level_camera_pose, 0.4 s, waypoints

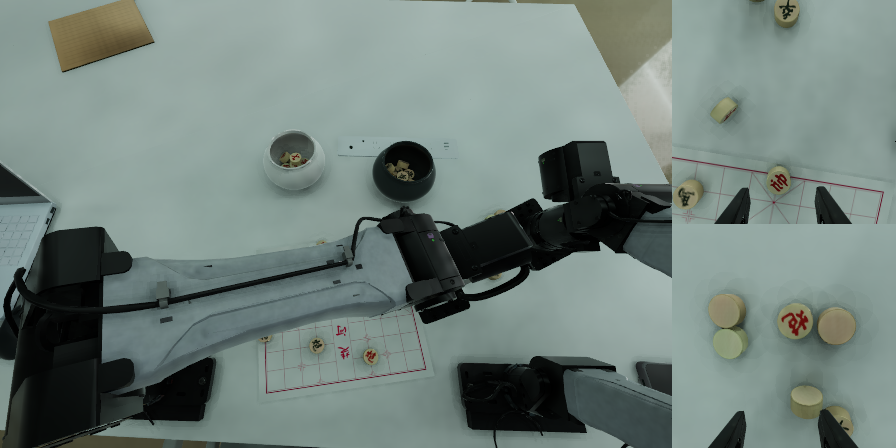R 321 504 182, 7 97 22, 45 16 -88, 48. L 159 468 90, 37 93 9, 31 -4 -95, 43. Camera 561, -1 92 40, 100 1 0
R580626296507597522545516412048 L540617273537593509531496405043

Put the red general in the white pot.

R580626295508597522545516412048 L537625272528596508529500404048
